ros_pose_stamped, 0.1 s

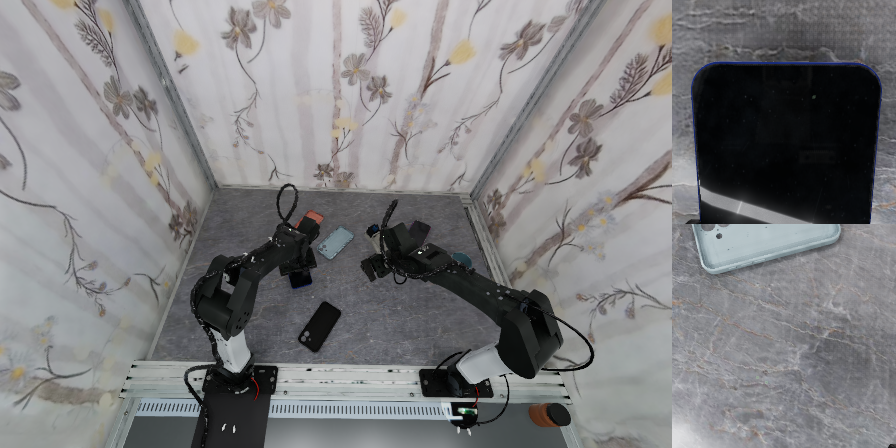R 325 -80 129, 45 31 -84, 57 -82 0, 94. L 335 177 53, 22 7 -97, 31 -95 0, 71. Camera -109 72 891, 60 -3 -80, 1 -100 4
right_pose: {position: {x: 0.3248, y: -0.0803, z: 0.1293}, orientation: {x: -0.915, y: -0.285, z: -0.273, w: 0.085}}
right_gripper: {position: 0.0945}
left_pose: {position: {x: 0.3350, y: 0.1767, z: 0.0535}, orientation: {x: -0.981, y: -0.157, z: -0.115, w: 0.017}}
left_gripper: {position: 0.0714}

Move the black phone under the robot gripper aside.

right_gripper: {position: 0.0954}
left_pose: {position: {x: 0.3378, y: 0.1475, z: 0.0494}, orientation: {x: -0.959, y: -0.251, z: -0.125, w: 0.032}}
left_gripper: {position: 0.0648}
